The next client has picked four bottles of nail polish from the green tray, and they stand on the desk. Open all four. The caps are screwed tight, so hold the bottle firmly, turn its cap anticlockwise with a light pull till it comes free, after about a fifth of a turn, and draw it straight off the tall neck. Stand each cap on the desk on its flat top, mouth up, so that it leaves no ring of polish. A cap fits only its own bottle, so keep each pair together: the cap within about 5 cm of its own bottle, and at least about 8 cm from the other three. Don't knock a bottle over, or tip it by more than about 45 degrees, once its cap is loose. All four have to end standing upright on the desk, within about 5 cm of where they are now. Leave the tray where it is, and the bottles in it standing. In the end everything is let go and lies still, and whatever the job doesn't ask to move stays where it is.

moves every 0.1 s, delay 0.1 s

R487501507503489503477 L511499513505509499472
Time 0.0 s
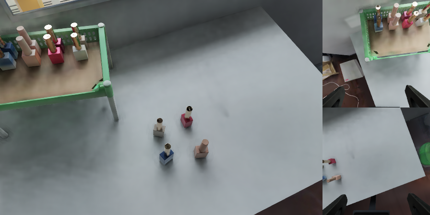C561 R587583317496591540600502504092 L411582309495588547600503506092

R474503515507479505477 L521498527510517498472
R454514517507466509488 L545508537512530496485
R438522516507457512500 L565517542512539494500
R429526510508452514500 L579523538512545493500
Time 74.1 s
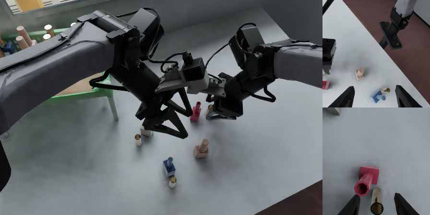C561 R537649333460591504513501599056 L517616306573555460473468409063

R504472487496494504509 L492511488514517494500
R499451489500490510500 L487519479517524492500
R503440493505487525500 L501526486517527492500
R510436496510487537500 L516530496516528492500
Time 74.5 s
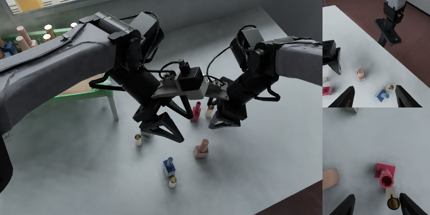C561 R537644328454589494506510599068 L516620303570555455456484412063

R525449492511493540500 L536533511517524491500
R532465486509498537500 L545533518518519490500
R524478483506500526500 L529526507512512494500
R513481489506500517500 L513520498506507499500
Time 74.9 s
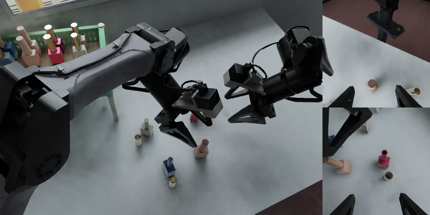C561 R550637326427569499507509599068 L530632305565555447437498422063

R502481495507499510500 L501509497504503501500
R498483496507498506500 L499505502505502500500
R498484497506498503500 L498505503504501500500
R499485498506498502500 L498505503504501500500
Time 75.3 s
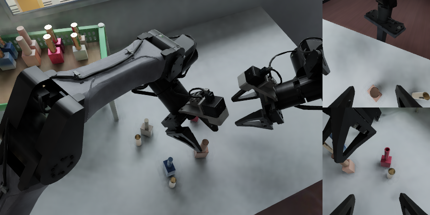C561 R550636325423564499506508600068 L530633304564555445436498423063

R499485499505499502500 L498505503504501501500
R499485499505499502500 L498505503504501501500
R500487499504499501500 L498505503504501501500
R500492499 L498504503503501501500
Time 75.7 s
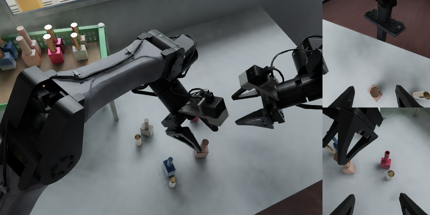C561 R550633325422563501505504600068 L530633304563555446435499424063

R501498499 L499503502
L499502501
hold
hold
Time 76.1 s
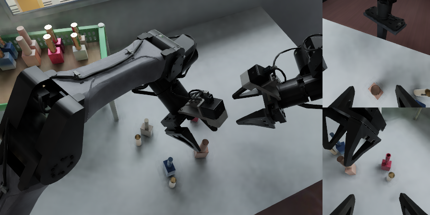C561 R550632324422562501504503600068 L530634305563557447435501424063

hold
hold
L504506502501499499483
L507513503502499497483
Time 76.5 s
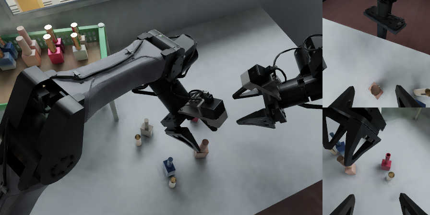C561 R550632324422562501504503600068 L530634305563557447434501424056

L506519499501499499490
L504522494498499501500
L503514494
L503508496
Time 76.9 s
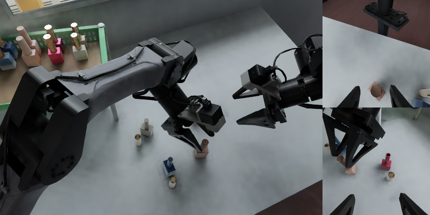C561 R550632324422562501504503600068 L530640304563557447434502425046

L503503498
L503501498
L502502498
L502502498
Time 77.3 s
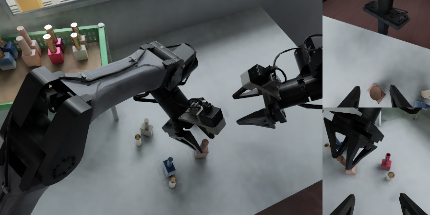C561 R550632324422562501504503600068 L531640304563557447435503424046

L501501498
L501501498
hold
hold
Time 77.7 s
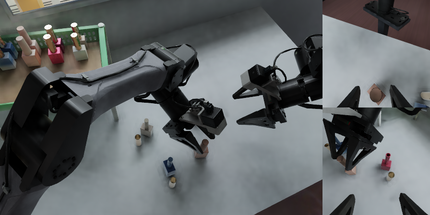C561 R550632324422562501504503600068 L531641304563557447435501424046

hold
hold
L500499500500501499460
L500499500500501500460
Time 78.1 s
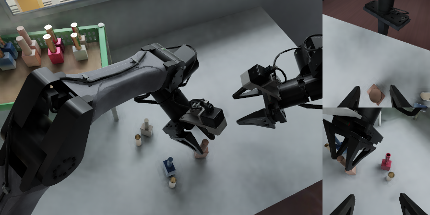C561 R550632324422562501504503600068 L531641304563557447435501424025

L500499500500501499475
L500499500500500500484
L500499500500500500484
L500499500500500500484
R500500501 L494490494497501502490
R499499501500500501500 L488481488494502505490
R492492502502500507500 L482458490493502505490
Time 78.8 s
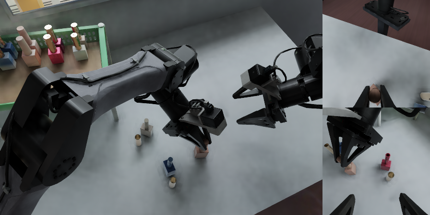C561 R550632324422562501504503600068 L530641303562557446435498424017

R484485502504500513500 L478436495495502504490
R468477492506498522500 L478431508500501499490
R455472482508495528500 L476436516504499497490
R451480463506492528500 L476457514502498498490
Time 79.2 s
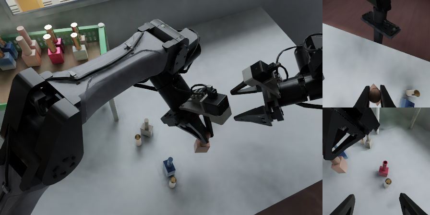C561 R545629323414551503504500600068 L528624304561557445433501426017

R452486454504489527500 L480475507
R465496467502493519500 L486487499
R476501482500497513500 L491489498
R480498495501499508500 L493490499
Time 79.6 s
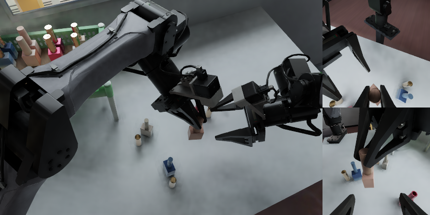C561 R533629312406534496496501600068 L524620307562557446434501425017

R478494499503500506500 L494490500
R475493496503499505500 L495490500
R475493493502499504500 L496491500
R480496491501498503500 L497493500
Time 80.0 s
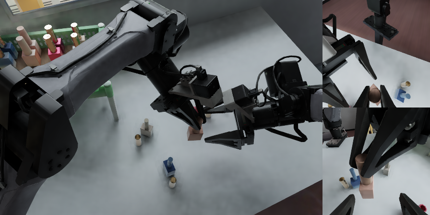C561 R527629311405532495495501600068 L524619306562557445434500425017

R484498490501498503500 L497495500
R490499492501498502500 L497495501
R494499493 L498495501
R496498495503499501500 L499495501
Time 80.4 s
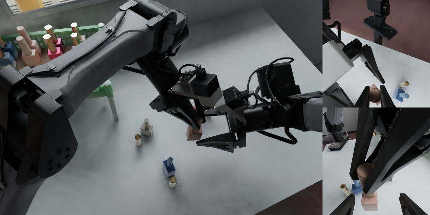C561 R524629310405531494494503600068 L523618307562556445434500425017

R497498495503499501500 L499496500
R497498494503499501500 L500496499
R497499494503499501500 L500496499
R497499495 L500496499
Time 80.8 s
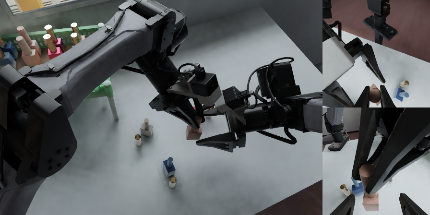C561 R523628309405530494494501600068 L523618307562556445434500425017

R498500498 L500496499
L500496499
L500496499
L500497500
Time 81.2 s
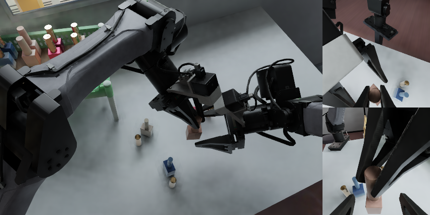C561 R523628309405530494494500600068 L523618307562557446434500425017

hold
hold
hold
R500500499499500500460
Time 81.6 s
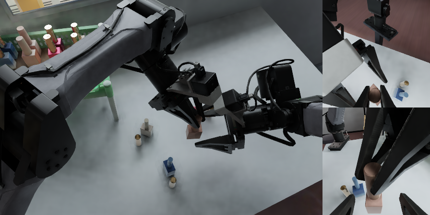C561 R523628309405530494494500600068 L523617307562557446434501425017

R500500499499500500460
R500500499499500500460
R501500499500500500470
R501500501500500500480
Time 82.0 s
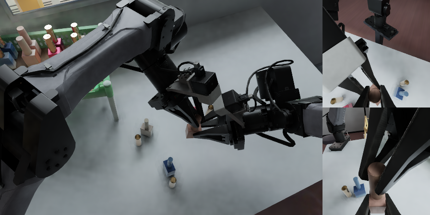C561 R523628308405529493493501600020 L523617307562557446434501425017

R501500501500500500480
R501500501500500500480
R500494514502511501490 L513498517503486496490
R499488527505522501490 L525495536507471493490
R501489524504530501490 L522492535507461493490
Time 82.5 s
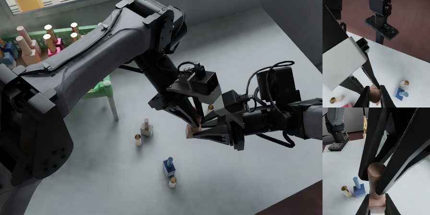C561 R523629308405530499500502600020 L524618307566557451441499419017

R502488521504533501490 L517488532506456494490
R504492517503535502490 L511490529505453495490
R506496517502537502490 L508491528505450496490
R510498520502539501490 L505491530504448496490
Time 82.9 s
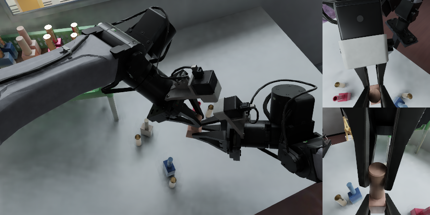C561 R522628306407530523525502597020 L524617307579558478474499403017

R513498523502542501490 L503491531504447496490
R508498515502533500490 L502495520503457497490
R503498506503524500490 L500498509503467498490
R503494507504516501490 L497499506501478501490
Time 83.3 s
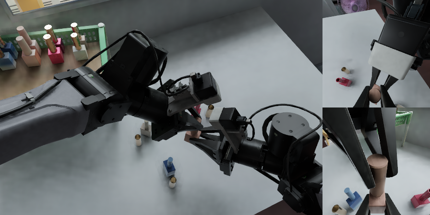C561 R522630304416533544547504588020 L523616306581559506510497401017

R504491511505512502490 L495499505500485503490
R505489515506509502490 L498483510502490502490
R505488515506508502490 L499467511503492501490
R505488515506508502490 L502456513506493498490
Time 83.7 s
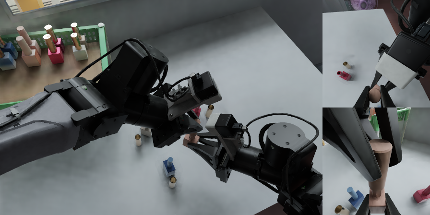C561 R521631303418534546550504587020 L522613305579561511518495402017

R504488514506508502490 L503455514508494496490
R503488511506506503490 L503469512507495497490
R501489508505503503490 L503481511505495498490
R497489501505498503490 L503487510505496498490
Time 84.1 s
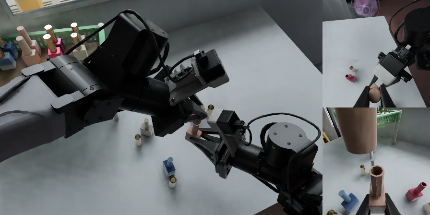C561 R522629306421531553556500583020 L522602306579560513519497402017

R493491494505494503490 L503487509504496497490
R493496484507482502490 L497486505497494496490
R493501475509471502490 L491484500489491495490
R504522473505465498490 L489486498478488494490
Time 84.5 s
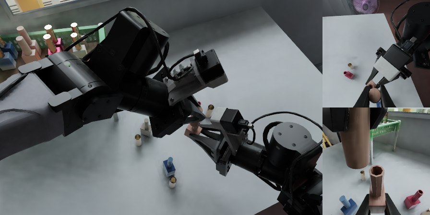C561 R522626306418526551552498585020 L521603305578562511521492402017

R513539471502463496490 L491488499470485493490
R517538486504471497490 L495492501464483493490
R515527501508478501490 L498495500461482494490
R506524502506484503490 L500497500460482496490
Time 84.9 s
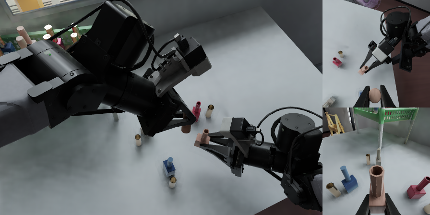C561 R529638305411531533534497594020 L516601302578563503533463413017

R500526499503487504490 L501501502460482497490
R496525490500489503490 L503504508469486498490
R495520490499491503490 L504507512478489499490
R496511492500493503490 L506506514488493499490
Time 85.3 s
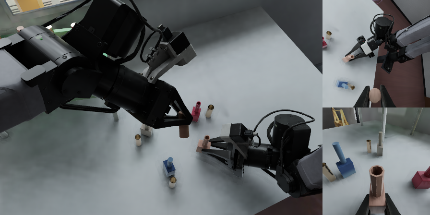C561 R532650306409532527528499596020 L514599301578562492545434440017

R496509492499493503490 L507505513494496498490
R496505492498493503490 L507504512498497498490
R496503492498493503490 L507505513500498498490
R496502493498494503490 L507505514501498498490
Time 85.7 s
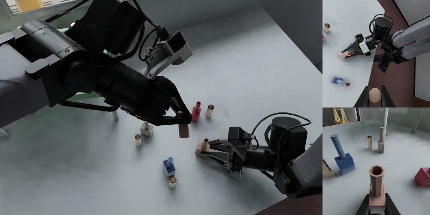C561 R531651306409532527527498596020 L514599300578561490547431445017

R497502492497494503490 L507505514502498498490
R497503492497494503490 L507504513502499498490
R497503491496494503490 L507500511504499497490
R497503492496495502490 L506496509505500496490
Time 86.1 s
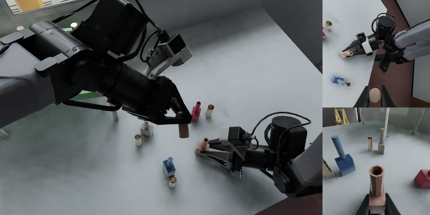C561 R531651306408530525525497597020 L515602302578562489549430448017

R498502493497496501490 L505494507505500496490
R499503494497498501490 L503496504503500498490
R500503496 L501498502
R500502498
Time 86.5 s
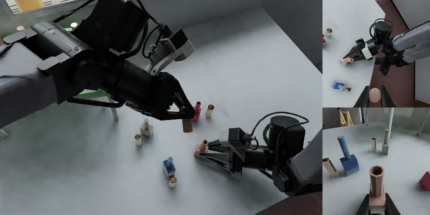C561 R530652304407529521522500598020 L516600304580560492547431445017

hold
hold
hold
R501503496497500499540 L501501496489496500490
R502506493494499499540 L503501493477492501490
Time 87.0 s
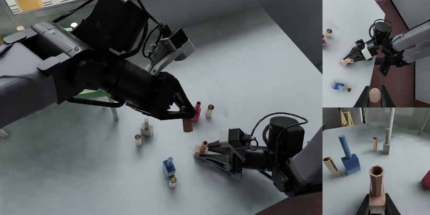C561 R530652304407529521522500598024 L516600304580560492547430446017

R505503487491498498530 L508502494465488502490
R509499484490497498500 L511504495458485504490
R512486486493498499500 L512508494452484506490
R513478487494498500500 L510509492449484508490
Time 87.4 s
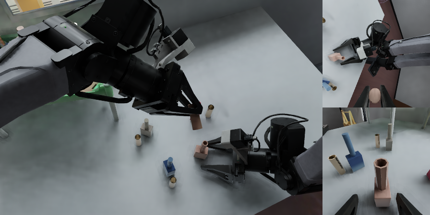C561 R533651302407532518521507597058 L520600305581556484552418477017

R513474491496500499500 L510509492448485509490
R513472495496502498500 L509508492447485511490
R511467502498506496500 L508508491446485512490
R510462508500510495500 L507509491446485513490
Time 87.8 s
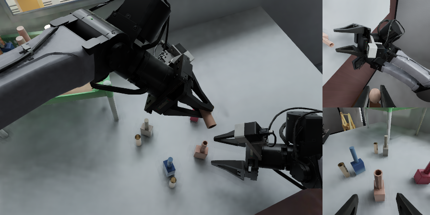C561 R537640302408532522524504597058 L525602306581551472557421521017

R507452509504513494500 L507509491446486514490
R507445508507517495500 L507509492446487515490
R507439501509518497500 L507509493446487516490
R507437496510519500500 L506510493446488517490
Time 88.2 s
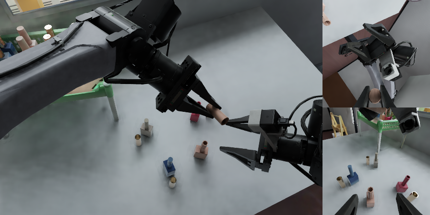C561 R539620304412529538535487593058 L529604307581544461558445560017

R507437495514518502500 L505511494455491515490
R508437498518517504500 L504512496464493513490
R499457507513514504500 L500510495474496510490
R490474515508510504500 L498507494482498508490
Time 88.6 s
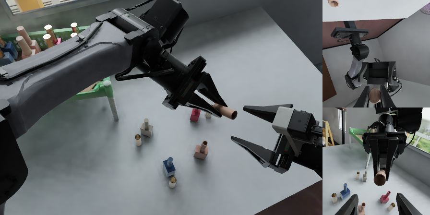C561 R539602300416517552546470584058 L532606308581538455557472577017

R484493515501505502500 L496505492487499506490
R484500514499503500500 L496505492489500505490
R492498512500504500500 L495506491490500505490
R497492510504505501500 L495506492491500505490
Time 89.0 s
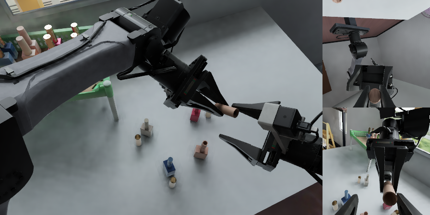C561 R533605301415521548543476587058 L533606308580537454557476579017

R502486510506506502500 L496506493492500505490
R502485508506505502500 L496506494494500504490
R502487507506505501500 L498504496496500503490
R501488507506504501500 L499502498
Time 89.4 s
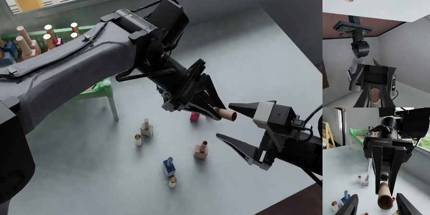C561 R533604302415520550545475586058 L531607306579537451557483580017

R501488506505504501500
R501491504504503501500
R501492502503502501500
R500495501
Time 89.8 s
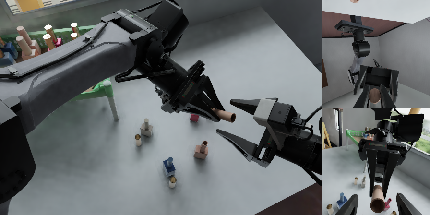C561 R533603303417518553548473584058 L531608306579537451557485581017

R500497500
R500498500
R500498499
R500498499
hold
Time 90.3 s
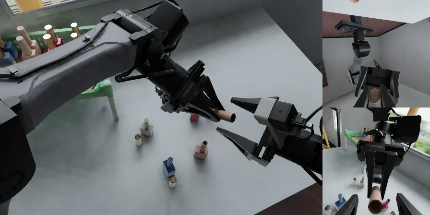C561 R533602304417518554548472583058 L531608306579537451557485581017

hold
hold
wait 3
R500501500499499500460
R500501500499499500460
